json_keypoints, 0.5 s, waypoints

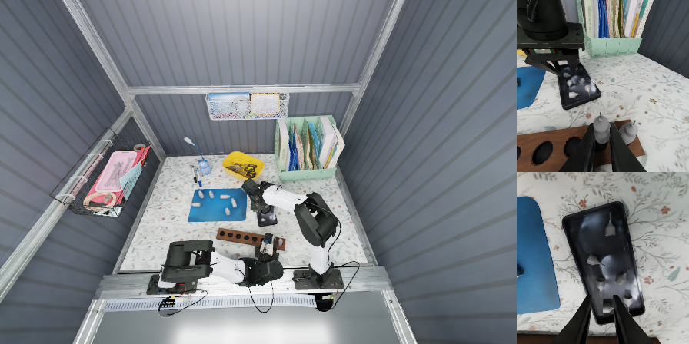R 317 -83 56, 29 -6 -96, -13 -99 2, 27. L 155 -120 63, 88 -35 -31, -34 -94 7, 20. Camera -130 -60 892, 63 -1 -77, -3 -100 -1
{"right": {"points": [283.1, -76.5, 171.0, 320.5, -59.8, 55.8, 314.3, -106.5, 56.6]}, "left": {"points": [49.4, -77.8, 100.4, 148.6, -138.3, 64.2, 162.2, -101.0, 61.3]}}

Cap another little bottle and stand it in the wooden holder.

{"right": {"points": [283.9, -75.7, 173.1, 321.7, -58.1, 58.0, 315.4, -105.4, 58.6]}, "left": {"points": [49.1, -74.9, 97.7, 149.2, -131.3, 59.1, 161.1, -98.9, 58.0]}}
